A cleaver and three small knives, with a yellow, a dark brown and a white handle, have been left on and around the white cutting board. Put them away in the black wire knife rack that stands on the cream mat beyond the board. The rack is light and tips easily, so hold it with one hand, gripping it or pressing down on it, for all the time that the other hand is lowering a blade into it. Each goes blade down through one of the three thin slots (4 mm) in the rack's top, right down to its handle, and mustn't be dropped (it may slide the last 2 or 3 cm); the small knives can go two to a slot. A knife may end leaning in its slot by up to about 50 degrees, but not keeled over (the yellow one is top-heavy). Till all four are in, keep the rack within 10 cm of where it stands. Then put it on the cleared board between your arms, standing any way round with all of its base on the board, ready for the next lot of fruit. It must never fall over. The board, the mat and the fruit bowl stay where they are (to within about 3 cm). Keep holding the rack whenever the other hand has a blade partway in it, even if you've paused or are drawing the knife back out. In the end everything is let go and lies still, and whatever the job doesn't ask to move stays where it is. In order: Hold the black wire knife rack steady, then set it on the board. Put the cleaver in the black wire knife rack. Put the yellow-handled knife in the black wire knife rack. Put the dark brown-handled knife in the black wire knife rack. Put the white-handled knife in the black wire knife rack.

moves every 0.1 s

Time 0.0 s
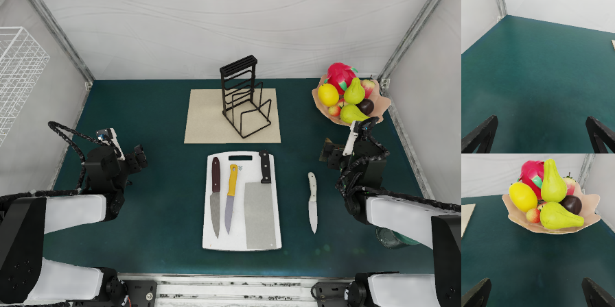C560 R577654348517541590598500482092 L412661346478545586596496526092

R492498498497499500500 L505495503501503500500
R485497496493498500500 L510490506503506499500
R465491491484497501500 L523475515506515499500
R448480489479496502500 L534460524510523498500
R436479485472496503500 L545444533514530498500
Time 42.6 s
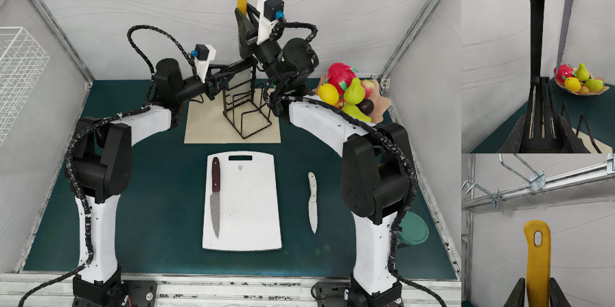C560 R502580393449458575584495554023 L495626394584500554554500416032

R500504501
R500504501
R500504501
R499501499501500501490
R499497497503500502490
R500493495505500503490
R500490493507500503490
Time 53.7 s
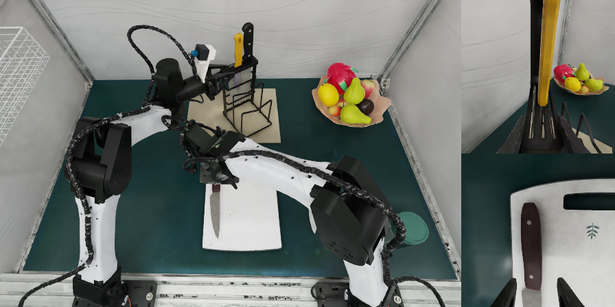C560 R485666325488596526599511502041 L495626394584500554554500416032

R497504495
R496501496
R496498497
R497498497
R498498496
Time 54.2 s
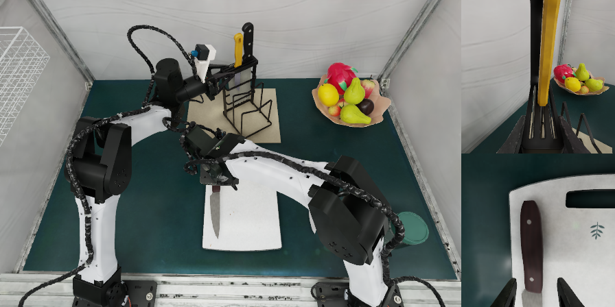C560 R485667325487596526599512502041 L495626394584500554554500416032

R498498496
R498498496
R499498497
R500498498
R500498499
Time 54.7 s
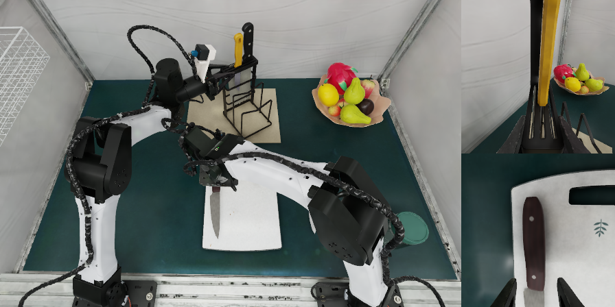C560 R484667324487596525599513502041 L495626394584500554554500416032

R501498500
R500498500
R499497501
R499497501
R498497501
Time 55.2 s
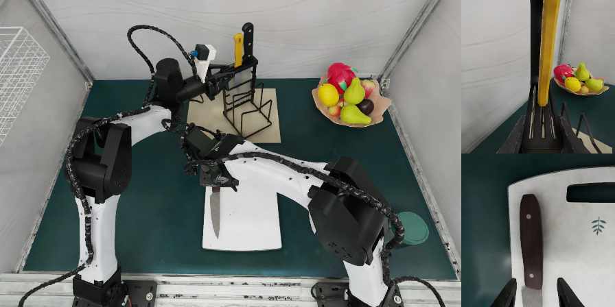C560 R485667324488596524599512502041 L495626394584500554554500416032

R498497502
R498497502
R499498501
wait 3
R498502502
R497504503
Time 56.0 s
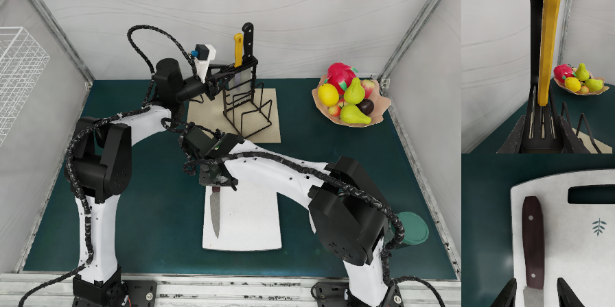C560 R484667324487596524599513502041 L495626394584500554554500416032

R496511503
R495519502
R495524502
R496526501
R498523500
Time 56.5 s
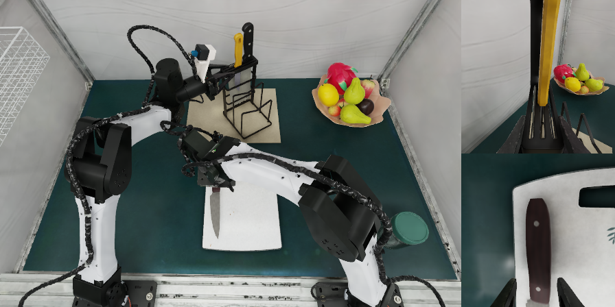C560 R482671325487596525599513503041 L495626394584500554554500416032

R500521499
R501516499
R502513498
R503511498
R503511498
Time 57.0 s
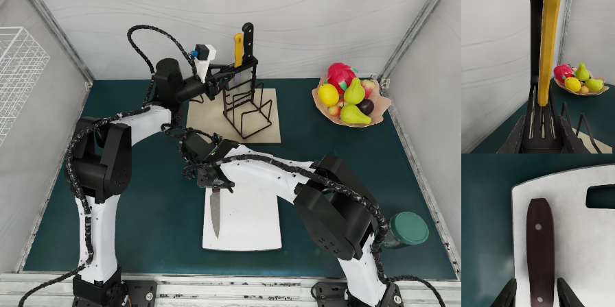C560 R482673325486596525599514503041 L495626394584500554554500416032

R504510497
R504511497
R504509498
R503508498
R503508498
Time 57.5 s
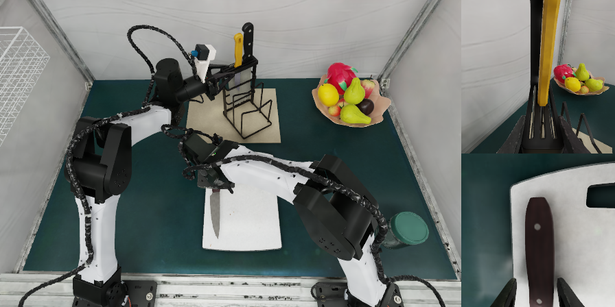C560 R482674325486596525599514503041 L495626394584500554554500416032

R503508498499500498460
R503508498499500498460
R502506498499500499482
R504507497499500498484
R504507497499500498483
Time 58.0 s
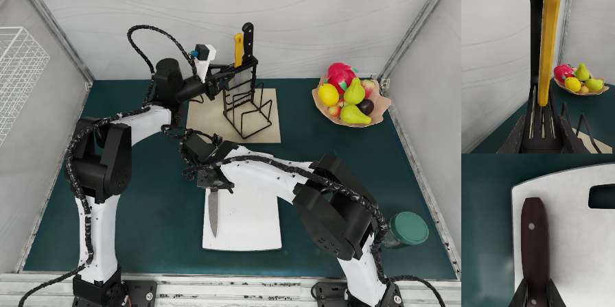C560 R481674326485595526599514503017 L495626394584500554554500416032

R504507497498500498483
R505500497
R505493497
R505473497
R505454497
R505434500501499499490
R503419504504498502490
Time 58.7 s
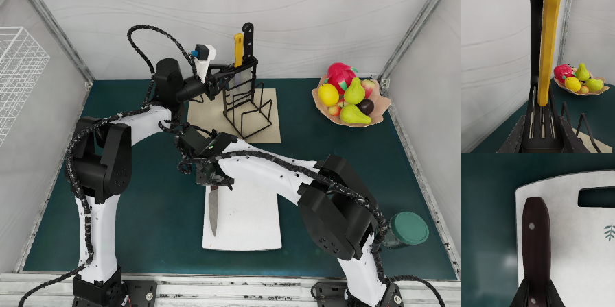C560 R482667325488597523599511502016 L495626394584500554554500416032

R513410510513495507490
R522403517522491510490
R529400524530488513490
R531402534536487515490
R529406541539487516490
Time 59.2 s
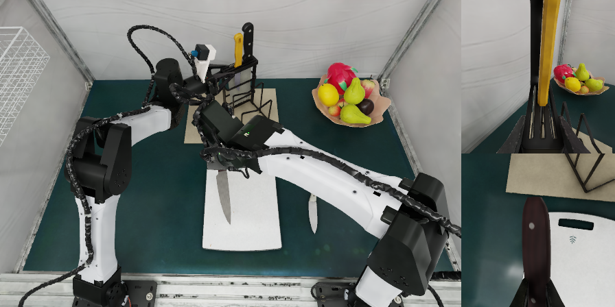C560 R490639329473587542596521518016 L495626394584500554554500416032

R525407543541486517490
R521405543542485518490
R519401542543483519490
R517399541544482520490
R516398540545481521490
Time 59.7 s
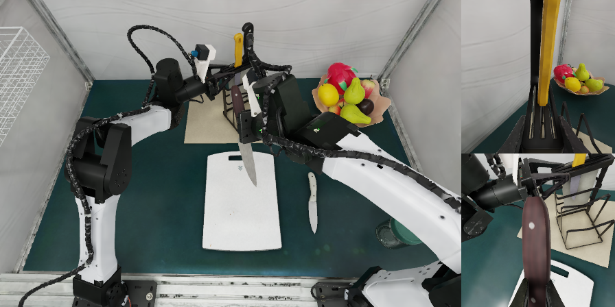C560 R503616344453559566588525540016 L495626394584500554554500416032

R516400539546481521490
R516400537548480521490
R516401535549480521490
R515400534550479521490
R515405534551479520490
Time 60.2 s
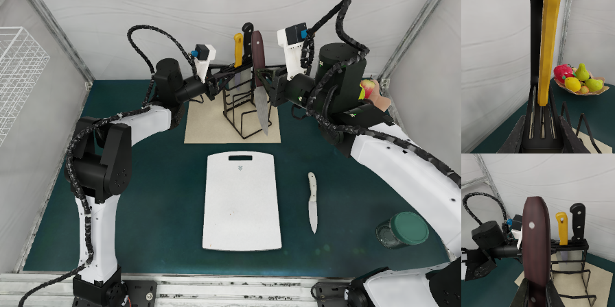C560 R513596362433517573574522563016 L495626394584500554554500416032

R516412533550479518490
R514411530549481517490
R512405524549482517490
R503415517543486514490
R496432513536489511490
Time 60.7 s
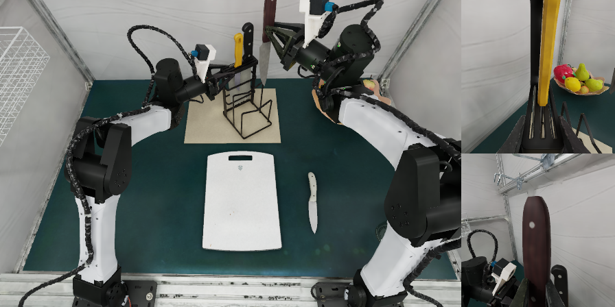C560 R516584383422479559559506580016 L495626394584500554554500416032

R488454513526493507490
R485469518519496505490
R486476517514499503490
R485478514511499503490
R490476506510500502490
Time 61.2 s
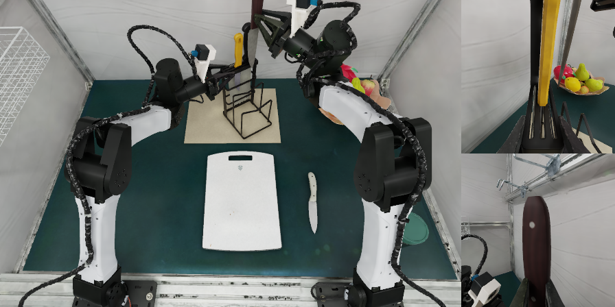C560 R510584394420470551554498584016 L495626394584500554554500416032

R495473503510501502490
R501472499509502502490
R503472497508502502490
R503472496508502502490
R503472495508502502490
R503472495508502502490
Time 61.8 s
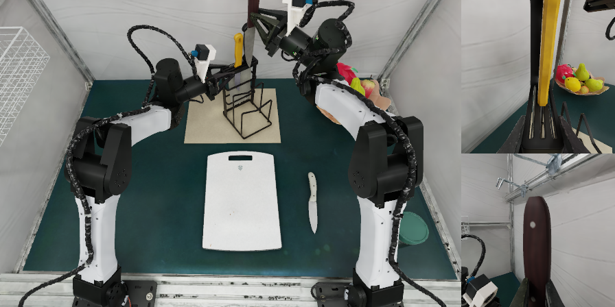C560 R508584395419470551554498584015 L495626394584500554554500416032

R504472495508502502490
R503474496508502502490
R503480496506502502490
R503488497504502502490
R502494498
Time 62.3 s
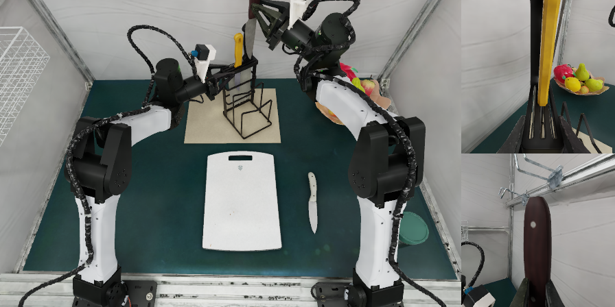C560 R509579395420465550555493583015 L495626394584500554554500416032

R501496498
R501497498
R501498498
hold
hold
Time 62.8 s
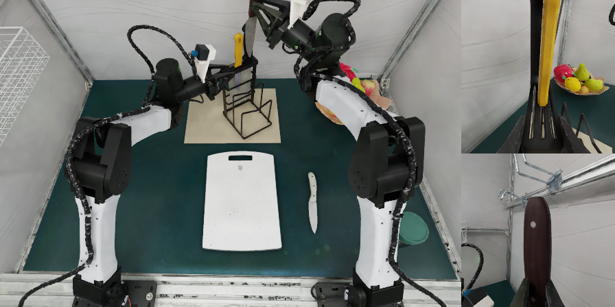C560 R509578395421464550556493583015 L495626394584500554554500416032

hold
R501505502497500499490
R502508505495500498490
R502507505495500498490
R502506504496500499490
R502509505496500499490
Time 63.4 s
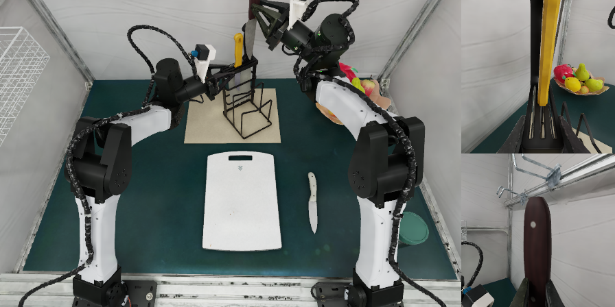C560 R509579395421466551556494583015 L495626394584500554554500416032

R502511506496500499490
R501512507496500498490
R501514508496500498490
R501517509495500498490
R501519510495500498490
R501519510495500498490
R501520510495500499490
R500521510496500499490
R500522510496500499490
R501523511497500499490
R501523511497500499490
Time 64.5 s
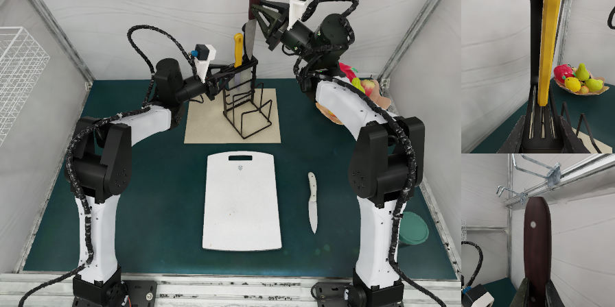C560 R509580395421466551556495583015 L495626394584500554554500416032

R500523511497500499490
R500523511496500499490
R501521510496500499490
R500518509496500499490
R500511505
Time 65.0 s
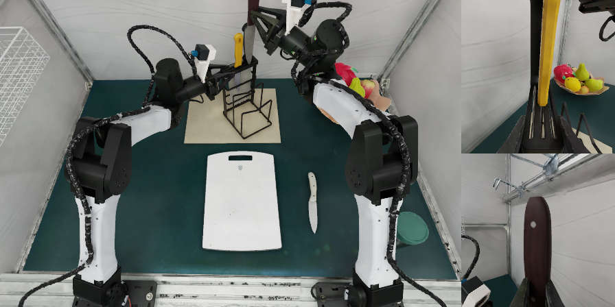C560 R508585397421468552556497583015 L495626394584500554554500416032

R500503501
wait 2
R500502500500498499490
R500505500500497499490
R500510501500493498490
R501514502500490498490
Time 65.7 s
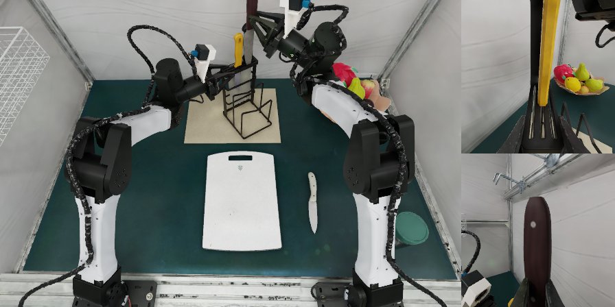C560 R508589398419470550553498585015 L495626394584500554554500416032

R503518502501490498490
R505519500502491499490
R504523498503493499490
R502523497504495500490
R502525497504496500490
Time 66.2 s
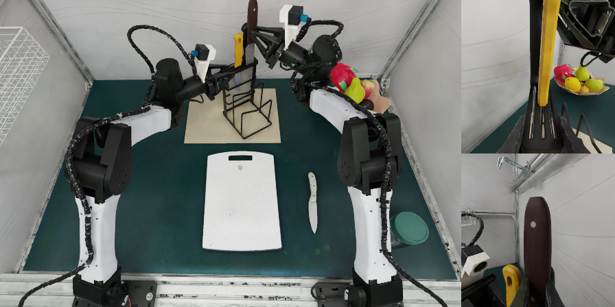C560 R509600400414472543546497589015 L495626394584500554554500416032

R503529498503497500490
R503536500
R503541502
R504537502
R504529501
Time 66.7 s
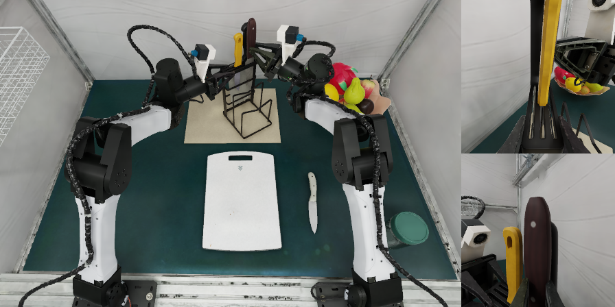C560 R509613400414471541544496590015 L495626395584500554554499416032

R504519500
R504513499
R504508499
R503507500
R503507500
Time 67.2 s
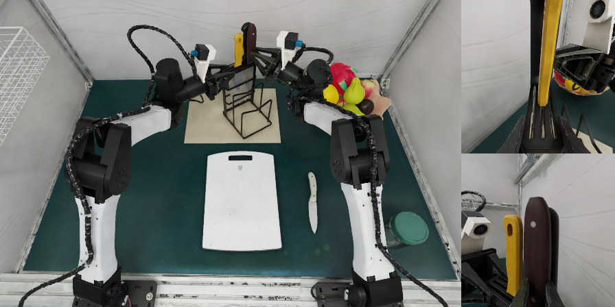C560 R509615400414470541544495590015 L495626395584500554554500416032

R503507500
R503507500
R503507500
R503506501
R503504501
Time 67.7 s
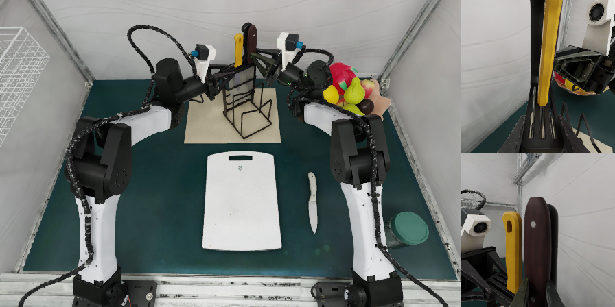C560 R509616400414470541544495590015 L495626394584500554554500416032

R502503500
R501503500
R500503500
R500503500
R500502500
R500503500
R500503500
R500502500
R500502500
R499502500
R499503500
R500502500
R500502500
R499502500
R499502500
R499502500
R500502500
R500501501499500500514
R500500501499500500514
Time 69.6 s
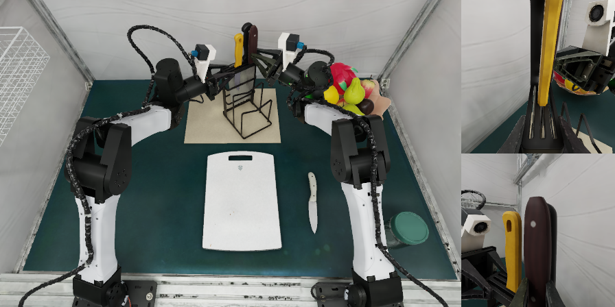C560 R510617400414471541544496590022 L495626394584500554554500416032

R500500501499500500512
R500495501
R503492498502502501500
R507491495502502501500
R517487486503503501500
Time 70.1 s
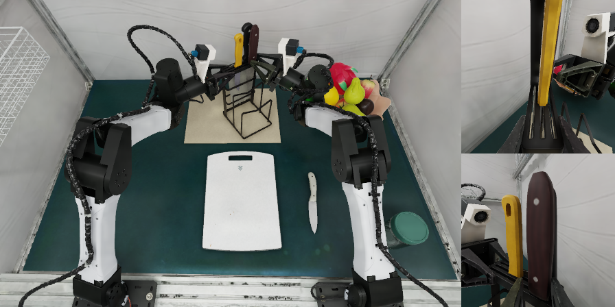C560 R511622399413473542544499590028 L495626394584501554554500416032

R524480478502503501500
R525477467496506497500
R524472459493509493500
R523464454491514489506
R523461456490517486506
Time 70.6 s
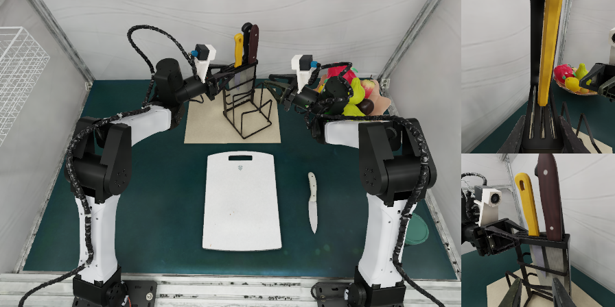C560 R521626383415492552551516585032 L495626394584501554554500416032

R524473462486520484505
R526491465481522482500
R528508466476522481500
R529517464474522480500
R528521461473521479505
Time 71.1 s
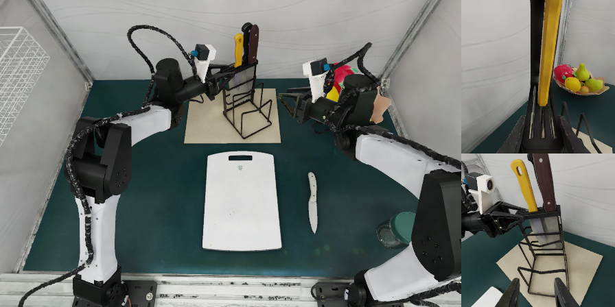C560 R531625367431526568572527564036 L495626394584501554554500416032

R528523458472521478505
R528526455472520478500
R527529451471519478500
R529533450471519478500
R530534449471520478500
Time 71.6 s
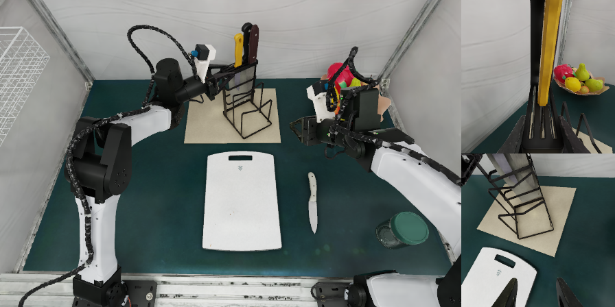C560 R541638349457566561590527533039 L495626394584501554554500416032

R531534449471520479500
R532533449472520479500
R532532449473520479500
R532530449474519480500
R529532454476517481500
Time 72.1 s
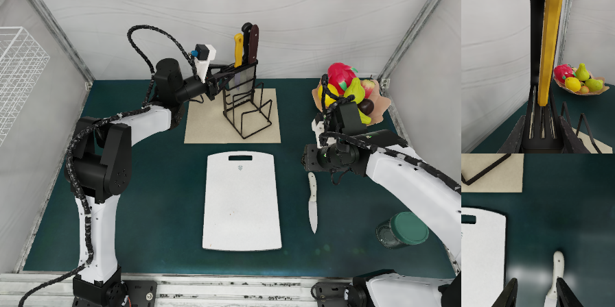C560 R550654329486593535599514503039 L495626394584501554554500416032

R527535458477516482500
R519535472485511486500
R512531484492506490500
R506519496499502494500
R501509506504500496500
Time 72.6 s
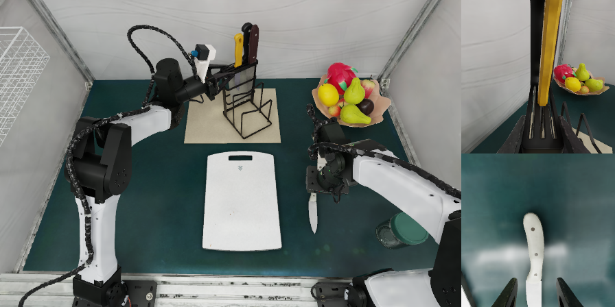C560 R556668317501599514599501489039 L495626394584501554554500416032

R499499511506499497500
R498495511506499498500
R498494510505498498500
R499494509505498497500
R499494508504498497500
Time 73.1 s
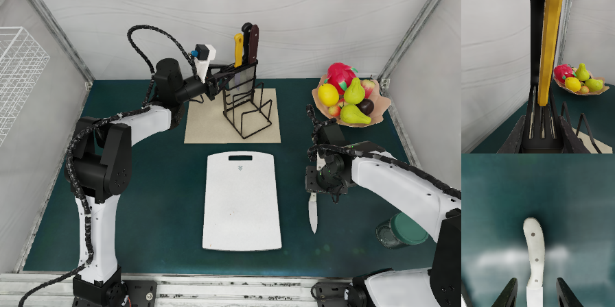C560 R556669318501599516599501488039 L495626394584501554554500416032

R499494507504498497500
R499495506504498498500
R499495506503499499500
R500495505
R500496504
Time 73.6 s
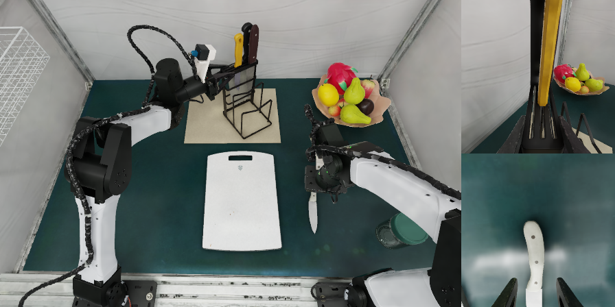C560 R556669319503598518599499489039 L495626394584501554554500416032

R499496504
R499496503
R498496503
R499497503
R499497502
R499498501
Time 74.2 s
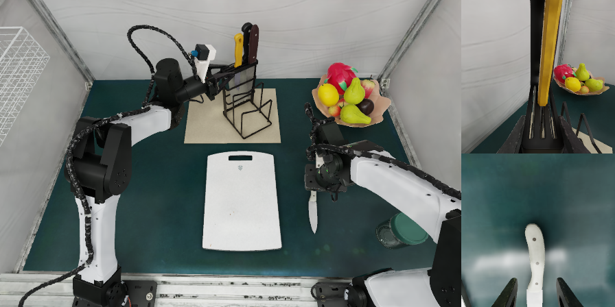C560 R556668320503598519599499489039 L495626394584501554554500416032

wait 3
R500502500
R501504501
R501509501
R501515501
R501522499
R502528496
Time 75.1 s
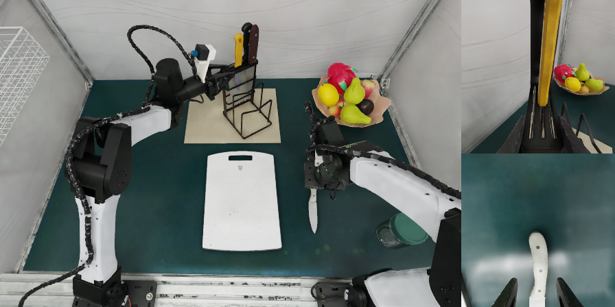C560 R555669322502597522599501490039 L495626394584501554554500416032

R503531493496500499500
R503530494497500499500
R503524495
R503520495
R503516495
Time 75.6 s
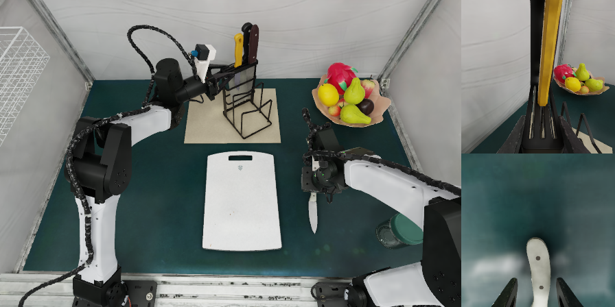C560 R555675322502597522600501490039 L495626394584501554554500416032

R503514493497501499500
R504514491496501499500
R504514490495501499500
R504514490495501499500
R504514490495501499500
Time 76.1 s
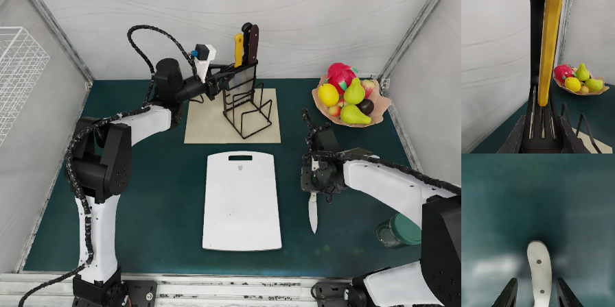C560 R555676322502598522600500490039 L495626394584501554554500416032

R504512491496501499500
R502507495
R502506495
R502506495498500499461
R502506495498500499461
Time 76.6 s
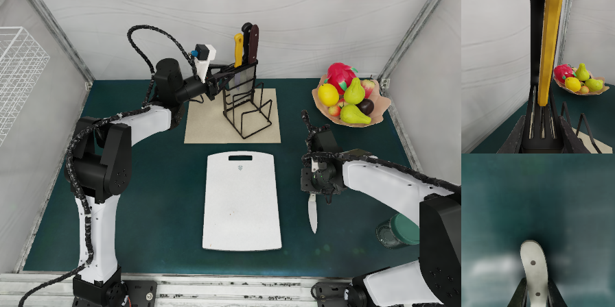C560 R556677322502598522600500490019 L495626394584501554554500416032

R502507494497500500482
R502506494497501500482
R502506494497501500482
R501500493
R501493493
R501474493
R501455494
R499435499501500500490
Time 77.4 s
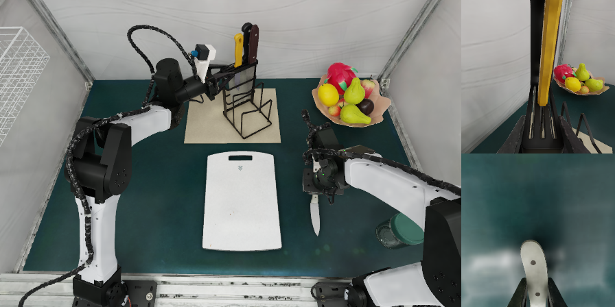C560 R556672320503598518600498490019 L495626394584501554554500416032

R496423505505499502490
R490422508513496503490
R485425509518493504490
R478426514525491505490
R475423522531489506490
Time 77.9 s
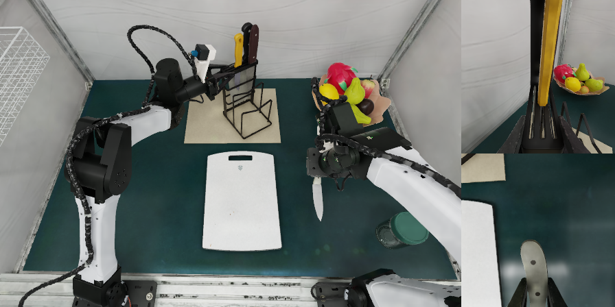C560 R551646325496593537600505497019 L495626394584501554554500416032

R473419529536489506490
R471414535540489507490
R468410540542488509490
R467407542544488510490
R465406544546488511490
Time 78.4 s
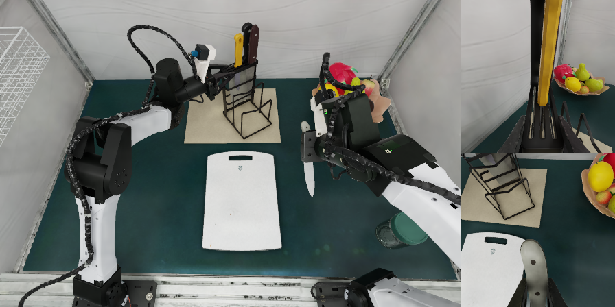C560 R541626334483573567598509515019 L495626394584501554554500416032

R462403545548488511490
R459403546549488512490
R458405546549488513490
R455411547549487513490
R453416547548486512490
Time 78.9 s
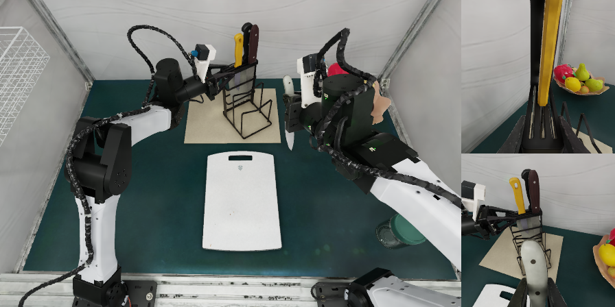C560 R527605352467535588594506533019 L495626394584501554554500416032

R451416544549485513490
R451411541550485514490
R453406537550485514490
R455399534550486515490
R461408528543489514490
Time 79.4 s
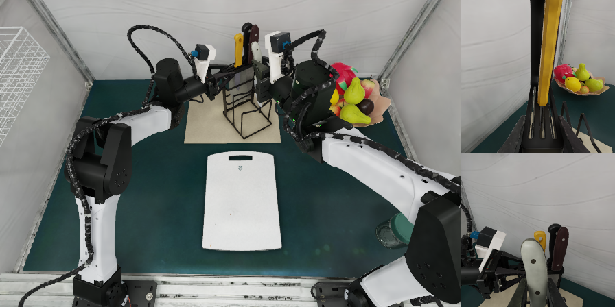C560 R509598373452499588588497548019 L495626394584501554554500416032

R467424524535492512490
R472443521526494510490
R474456521521496508490
R478463518517497507490
R482466514514497506490
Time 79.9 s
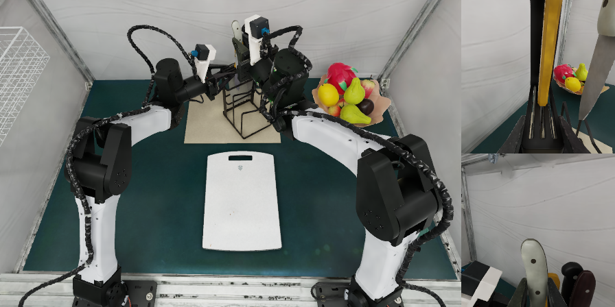C560 R499596388449484584586493551019 L495626394584501554554500416032

R487463507513497506490
R492459501513498506490
R495457496513498506490
R496458493512498506490
R497458492512498506490
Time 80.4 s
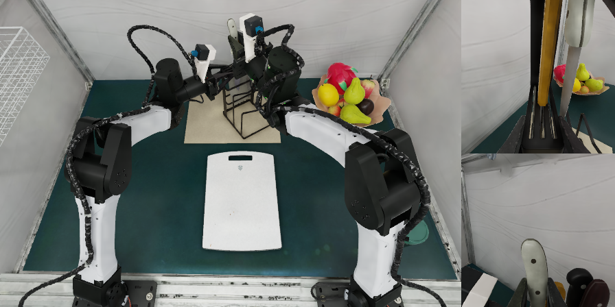C560 R497596391449483584586493551019 L495626394584501554554500416032

R497459492512498506490
R497459492512498506490
R497458492512498506490
R497462492511498506490
R498471492509498505490
R499483494505498503490
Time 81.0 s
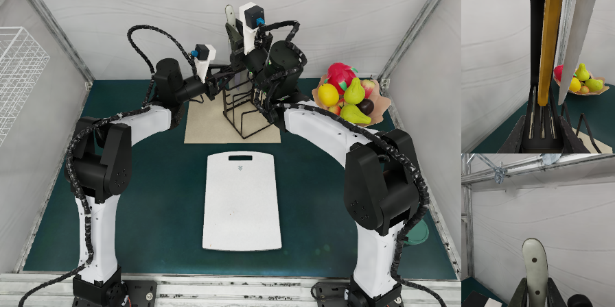C560 R495587389448472581585491552018 L495626394584501554554500416032

R501495498
R503500501
R504501502
R503501502
R503501502
